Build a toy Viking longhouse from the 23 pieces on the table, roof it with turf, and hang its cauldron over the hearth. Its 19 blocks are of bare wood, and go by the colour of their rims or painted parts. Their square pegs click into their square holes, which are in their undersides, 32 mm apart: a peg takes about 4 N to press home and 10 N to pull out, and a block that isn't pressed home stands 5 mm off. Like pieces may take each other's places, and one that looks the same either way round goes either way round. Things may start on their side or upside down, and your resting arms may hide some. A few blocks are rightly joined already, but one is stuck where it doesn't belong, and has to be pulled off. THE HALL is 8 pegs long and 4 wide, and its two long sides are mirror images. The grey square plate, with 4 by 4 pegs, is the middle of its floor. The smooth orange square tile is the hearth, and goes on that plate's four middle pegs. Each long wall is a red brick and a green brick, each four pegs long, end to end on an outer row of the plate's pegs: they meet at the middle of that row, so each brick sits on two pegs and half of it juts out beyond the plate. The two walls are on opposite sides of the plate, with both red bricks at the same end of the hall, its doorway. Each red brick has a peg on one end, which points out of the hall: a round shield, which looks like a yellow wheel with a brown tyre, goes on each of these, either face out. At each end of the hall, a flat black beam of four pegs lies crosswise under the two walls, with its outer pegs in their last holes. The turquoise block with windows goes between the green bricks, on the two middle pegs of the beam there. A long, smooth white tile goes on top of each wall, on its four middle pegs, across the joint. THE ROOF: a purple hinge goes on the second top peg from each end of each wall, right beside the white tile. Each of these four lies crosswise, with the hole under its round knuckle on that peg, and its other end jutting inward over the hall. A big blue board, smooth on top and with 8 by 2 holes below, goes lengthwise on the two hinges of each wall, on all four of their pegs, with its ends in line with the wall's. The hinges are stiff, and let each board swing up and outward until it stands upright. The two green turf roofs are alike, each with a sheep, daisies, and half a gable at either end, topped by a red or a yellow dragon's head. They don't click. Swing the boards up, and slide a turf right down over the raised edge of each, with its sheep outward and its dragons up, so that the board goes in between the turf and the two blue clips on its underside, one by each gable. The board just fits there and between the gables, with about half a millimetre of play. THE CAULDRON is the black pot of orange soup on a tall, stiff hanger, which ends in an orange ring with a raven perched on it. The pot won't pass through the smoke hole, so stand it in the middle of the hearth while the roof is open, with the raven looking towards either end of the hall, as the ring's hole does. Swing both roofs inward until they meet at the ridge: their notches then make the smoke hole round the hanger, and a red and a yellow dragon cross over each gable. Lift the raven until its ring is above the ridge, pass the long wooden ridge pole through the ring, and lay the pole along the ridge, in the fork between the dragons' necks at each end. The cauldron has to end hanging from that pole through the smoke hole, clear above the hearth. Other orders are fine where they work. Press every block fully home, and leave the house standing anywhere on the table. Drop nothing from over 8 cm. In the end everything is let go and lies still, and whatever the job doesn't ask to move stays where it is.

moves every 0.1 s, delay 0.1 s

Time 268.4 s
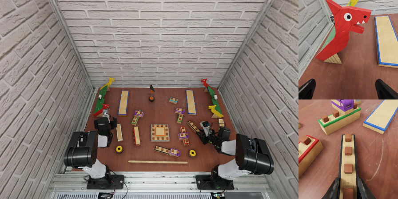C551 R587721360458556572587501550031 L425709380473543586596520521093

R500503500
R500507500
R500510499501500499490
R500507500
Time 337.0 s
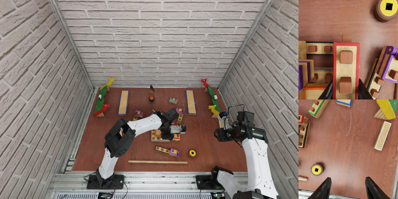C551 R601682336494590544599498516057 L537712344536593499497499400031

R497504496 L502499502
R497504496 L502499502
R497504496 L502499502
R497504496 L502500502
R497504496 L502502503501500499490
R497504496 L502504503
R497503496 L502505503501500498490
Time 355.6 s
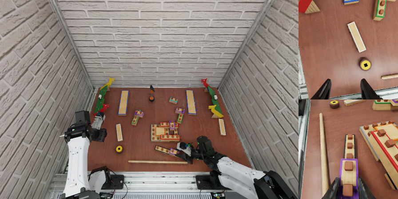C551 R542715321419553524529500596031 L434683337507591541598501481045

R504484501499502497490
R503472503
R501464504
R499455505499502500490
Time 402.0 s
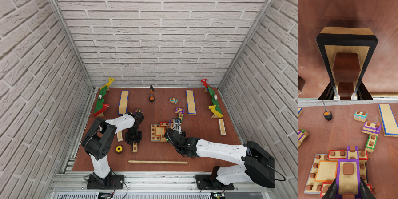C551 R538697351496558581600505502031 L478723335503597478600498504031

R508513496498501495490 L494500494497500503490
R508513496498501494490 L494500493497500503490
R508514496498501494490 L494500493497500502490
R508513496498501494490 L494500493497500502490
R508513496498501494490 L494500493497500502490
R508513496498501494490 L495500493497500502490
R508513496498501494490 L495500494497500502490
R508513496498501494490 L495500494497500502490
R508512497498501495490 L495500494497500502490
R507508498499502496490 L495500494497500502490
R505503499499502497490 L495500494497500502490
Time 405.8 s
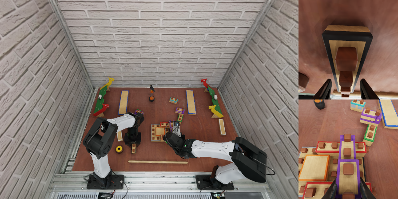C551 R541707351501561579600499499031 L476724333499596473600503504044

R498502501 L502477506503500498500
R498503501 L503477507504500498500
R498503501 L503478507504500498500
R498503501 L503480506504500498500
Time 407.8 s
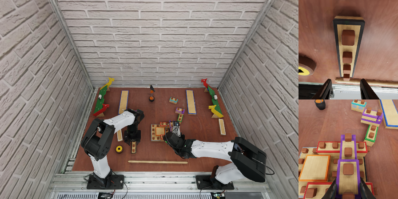C551 R540708352500561580600500500031 L476716334498596472600504503044

L504490506504500497500
R499502499 L504490506504500497500
R499502500 L504490506504500497500
L504490507504500497500
R502499500 L504490507504500497500
R503500500 L503491506504500498500
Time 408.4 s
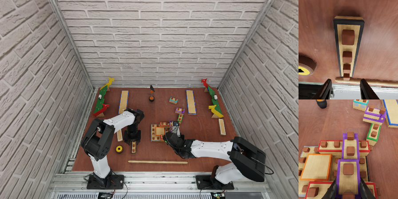C551 R539708352499561579600501501031 L476716334498596472600503503044

R503501500 L503492505504500498500
R503502500 L502493504503500498500
R503503500 L502493504503500498500
R503504500 L502493504503500498500
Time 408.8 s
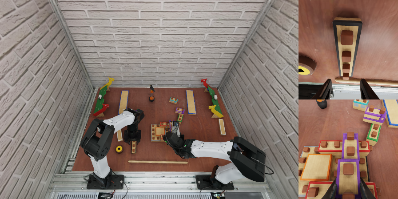C551 R539708352498561579600501501031 L476716334498596473600503503044

R503506500 L502493504503500498500
R503507499 L502493504503500498500
R504507499 L502494504503500498500
R505508498 L502496503
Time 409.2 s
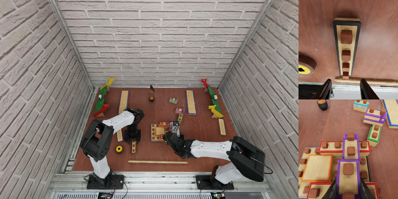C551 R539708352498560580600502501031 L476715334499597474600502503044

R505508497 L501499502
R505508497498500497490
R505508497498500497490
R505508497498500497490
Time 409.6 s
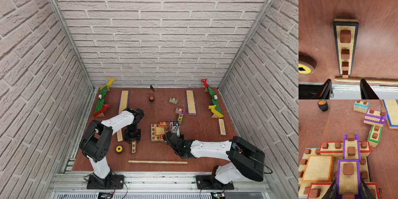C551 R539708352498560580600503501031 L476714335499597475600501503044

R506508497498500497490
R506508497498500497490
R506508497498500497490
R506508496497500497490
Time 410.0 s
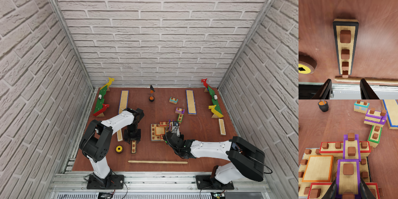C551 R539708353497559581600503501031 L476714335499597475600501503044

R506508496497500497490
R506508496497500497490
R506508496497500497490
R506508496497500497490
R506508496497500497490
R506508496497500497490
R506507496497500497490
R506506497497500497490
R506502498497499497490
R506499498497499497490
R506496499497499497490
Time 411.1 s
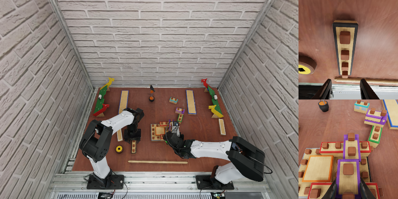C551 R539708353497559581600503502031 L477714335500597476600501503044

R507493499498499497490
R506492500498499497490
R506491500499500497490
R504491500
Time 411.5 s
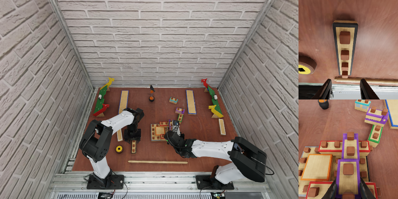C551 R539708353496561579600502503031 L477714335500597476600501503044

R503491500
R502490501
R502490501
R502490501
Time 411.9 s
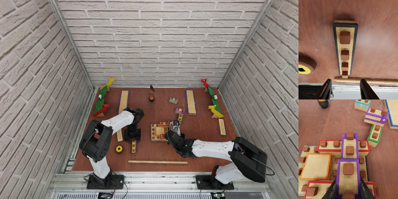C551 R540708353496562579600501504031 L477714335500597476600501503044

R502490501
R502490501
R501491501
R500491502
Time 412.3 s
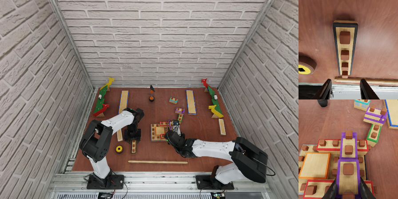C551 R540708352497563578600500504031 L477714335500597476600501503044

R499493502
R500494502
R499494503
R499494503
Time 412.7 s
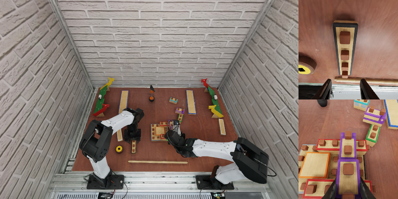C551 R541708352498563578600499504031 L477714335500597476600501503044

R498494503
R499494503
R498495503
R498496503
R498497504
R498498504
R498499504
R498499504
R498500504
R499500504
R499500503
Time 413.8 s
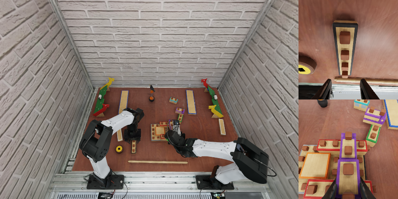C551 R540707352497563578600500504031 L477714335500597476600501503044

R499501503
R499501503
R499501503
R499501503
R499501503
R500501502
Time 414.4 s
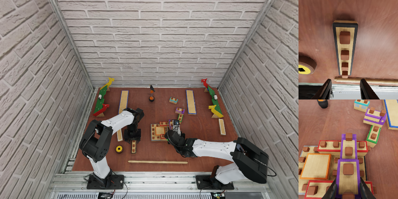C551 R540707352497562578600500504031 L477714335500597476600501503044

R501501502
R501501502
R501501502
R501501501
R501501501
R501502501
R501502501
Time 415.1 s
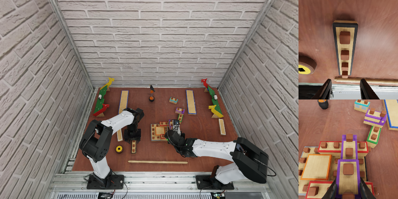C551 R540707353497562578600501504031 L477714335500597476600501503044

R501502501
R502502501
R502502501
R502502500
R502502501
R502502501
R502502501
R502502500
R502502501
R502502501
R502502501
R502503500
R502503501
R502504500
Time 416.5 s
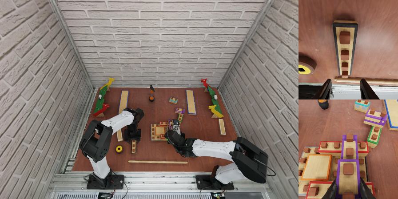C551 R540707353497562579600501504031 L477714335500597476600501503044

R503504500
R503504500
R503503500
R504503499
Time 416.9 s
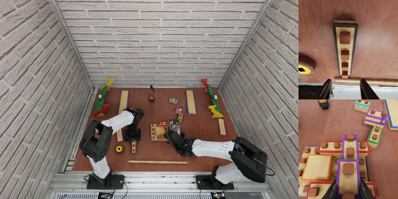C551 R539708353496562579600501504031 L477714335500597476600501503044

R504503499
R504504499
R504505499
R504506500
R504507500
R504508499
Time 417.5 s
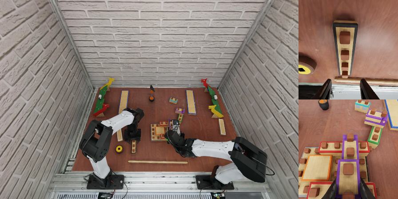C551 R539708353496561579600502503031 L477714335500597476600501503044

R504509498
R504510498
R504511498
R505511497
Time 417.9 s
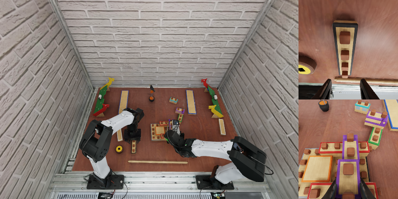C551 R539708354496560580600502503031 L477714335500597476600501503044

R505510496
R505510496498499497490
R505510496498499497490
R505510496498499497490
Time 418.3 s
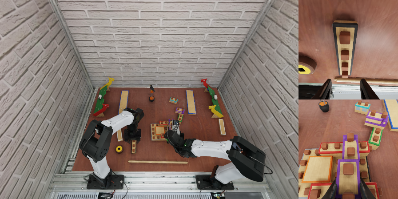C551 R539708354496559580600503503031 L477714335500597476600501503044

R505510496497499497490
R505510496497500497490
R505510495497500497490
R505510496497500497490
R505510496497500497490
R505510496497500497490
R505510496497500497490
R505510496497500497490
R505508496497499497490
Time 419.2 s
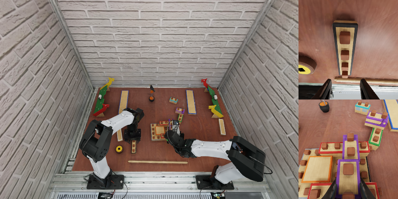C551 R539708354496559581600502503031 L477714335500597476600501503044

R505506496497499498490
R505503497497498498490
R505499498497498498490
R505496499497497498490
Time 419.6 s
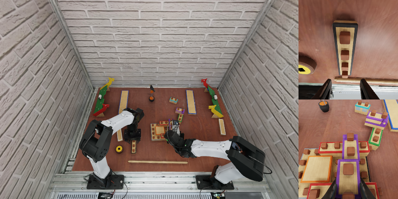C551 R539708354496559581600502504031 L477714335500597476600501503044

R505493499498497498490
R503492499499497499490
R501490499
R499490500
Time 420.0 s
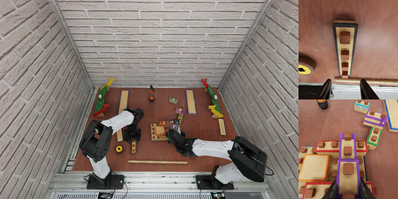C551 R541709355497561579600499505031 L477714335500597476600501503044

R498490500
R497490500
R496490500
R496490500
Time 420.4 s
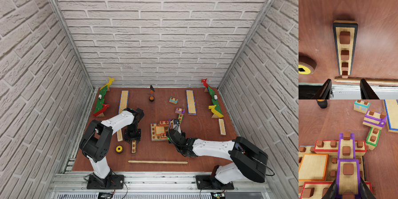C551 R541708355497562579600498505031 L477714335500597476600501503044

R496490500
R496490500
R496490500
R496491500
R496493501
R497495501
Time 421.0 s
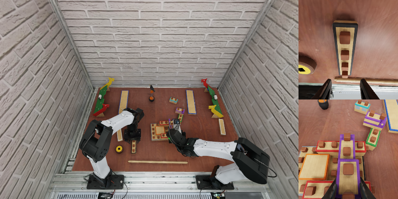C551 R541707354496561579600499506031 L477714335500597476600501503044

R497497501
R497496501
R497496501
R497497501
R497497501
R497498502
R497499502
R497500502
R497501502
R497501502
R497502502
R498502502
R498502502
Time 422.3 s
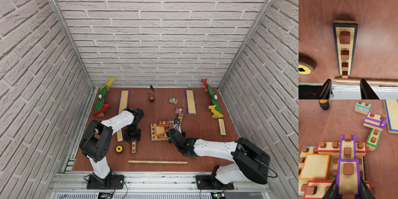C551 R541707354495561579600499507031 L477714335500597476600501503044

R498503502
R498503501
R499503501
R499503501
R499503501
R499503501
R499503501
R499503501
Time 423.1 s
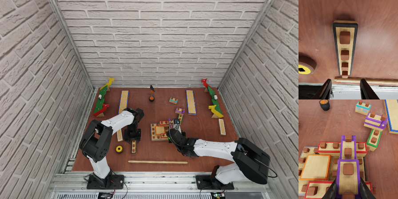C551 R541707354495561579600500507031 L477714335500597476600501503044

R499503501
hold
hold
hold
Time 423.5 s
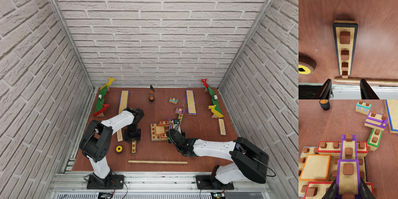C551 R541708355494561579600500507031 L477714335500597476600501503044

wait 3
R500501500
R500502500
R500502500
hold
R500502500
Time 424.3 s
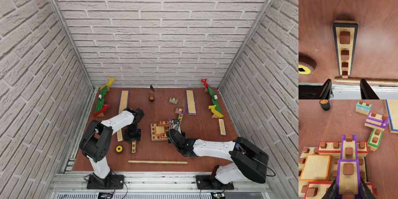C551 R540708355494560579600501507031 L477714335500597476600501503044

hold
R500502500
R501503499
R501504499
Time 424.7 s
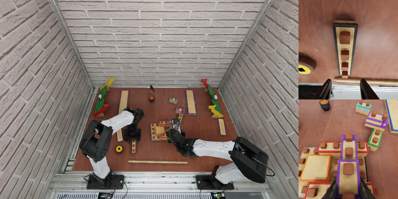C551 R540708355494560580600501507031 L477714335500597476600501503044

R501505500
R501506500
R501507499
R501508498
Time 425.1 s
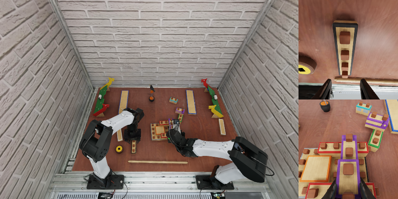C551 R540708355494559580600501506031 L477714335500597476600501503044

R502509498498499498490
R502509497497499498490
R502508497497499498490
R502508497497499498490
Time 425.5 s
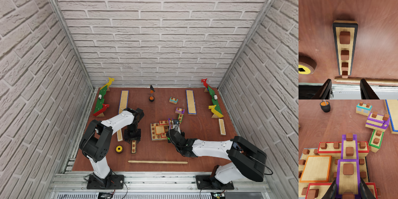C551 R540708356494559581600502506031 L477714335500597476600501503044

R503508497497499498490
R502508497497499498490
R502508497497499498490
R503508497497499498490
R502508497497499498490
R502508497497499498490
R502508497497499498490
R503507497497499498490
R503505497497499498490
R503502498497499498490
R503499499497498498490
R503496499497498498490
R503493500497498498490
R502492500498498498490
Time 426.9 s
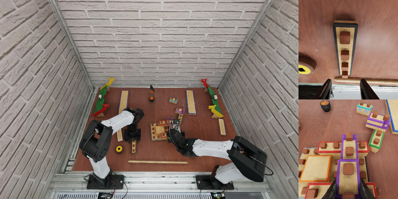C551 R540708356494560580600501507031 L477714335500597476600501503044

R501490500
R500490500
R499490500
R498490501
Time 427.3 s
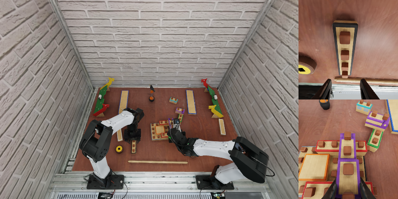C551 R541708356494561579600500508031 L477714335500597476600501503044

R498491501
R498491501
R498490501
R498491501
R498491501
R498491501
R498490501
R498490501
R497491501
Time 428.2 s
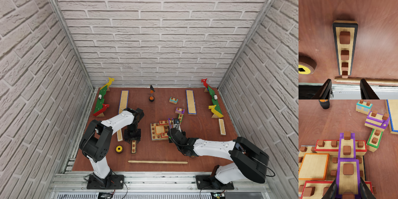C551 R541708355494561579600499509031 L477714335500597476600501503044

R497491502
R496491502
R496491502
R496491502
R496493502
R496494502
R497495502
